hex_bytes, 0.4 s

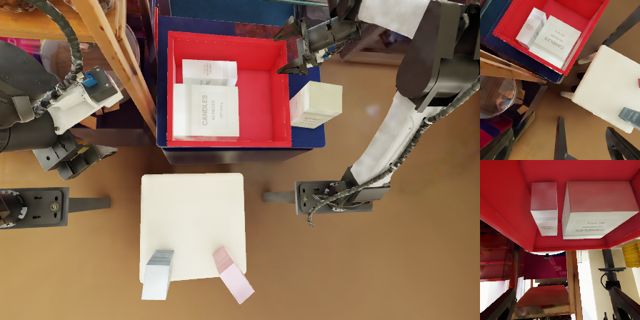R 220 623 378, -72 69 -9, 8 -4 -100, 93. L -157 445 113, 42 87 26, 53 0 -85, 93. Camera 1257, 18 97 14, 98 -18 0

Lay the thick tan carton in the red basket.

A25A0A45189B75D83A010800800800800800800000
